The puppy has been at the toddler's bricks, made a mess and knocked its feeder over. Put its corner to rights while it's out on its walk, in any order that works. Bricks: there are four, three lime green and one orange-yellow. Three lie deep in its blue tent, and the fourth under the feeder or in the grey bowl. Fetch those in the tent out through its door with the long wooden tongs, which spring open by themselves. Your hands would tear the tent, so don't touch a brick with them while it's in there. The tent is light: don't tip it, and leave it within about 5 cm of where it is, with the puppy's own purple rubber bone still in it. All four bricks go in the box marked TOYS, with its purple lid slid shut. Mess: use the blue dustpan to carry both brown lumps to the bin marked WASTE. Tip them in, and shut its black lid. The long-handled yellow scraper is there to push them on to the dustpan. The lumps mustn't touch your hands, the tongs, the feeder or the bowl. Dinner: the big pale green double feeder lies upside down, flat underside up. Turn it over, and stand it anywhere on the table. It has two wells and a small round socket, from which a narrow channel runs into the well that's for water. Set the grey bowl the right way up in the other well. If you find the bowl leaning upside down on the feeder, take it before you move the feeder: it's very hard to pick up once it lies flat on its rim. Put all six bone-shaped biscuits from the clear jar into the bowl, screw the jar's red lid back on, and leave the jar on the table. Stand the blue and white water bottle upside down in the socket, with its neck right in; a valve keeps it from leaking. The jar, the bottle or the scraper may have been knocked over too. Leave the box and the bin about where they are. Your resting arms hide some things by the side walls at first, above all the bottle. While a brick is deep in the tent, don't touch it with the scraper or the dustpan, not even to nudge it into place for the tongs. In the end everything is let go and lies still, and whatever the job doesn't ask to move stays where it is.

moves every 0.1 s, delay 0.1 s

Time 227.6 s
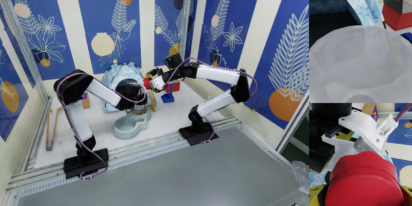C533 R492602460415545528459411518065 L477631472513535593599491489074

L496504499
L498502499
hold
hold
hold
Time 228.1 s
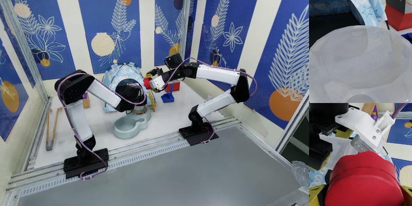C533 R492602460415545528459411518065 L476632471512534593599492491074

hold
hold
hold
L497505499495498494490
L495509498491497489490
L489508499485494479490
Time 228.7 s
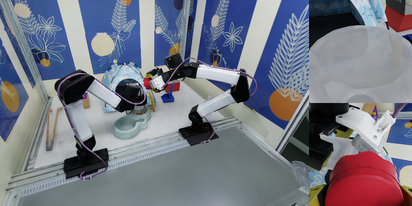C533 R492602460415545528459411518065 L476632471511534593599490492074

L485505500480492471490
L479496503479490464490
L481484505481489460490
L486481505482490459490
L489483503481491459490
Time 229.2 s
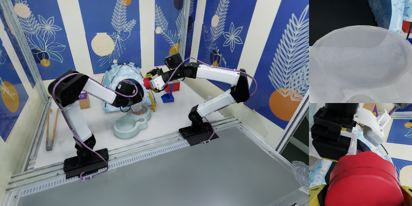C533 R492602460415545528459411519065 L468635473513548587591459510074

L490489501480492459490
L490490500480493459490
L491491498479493459490
L492490496479494459490
L498486493478495459490
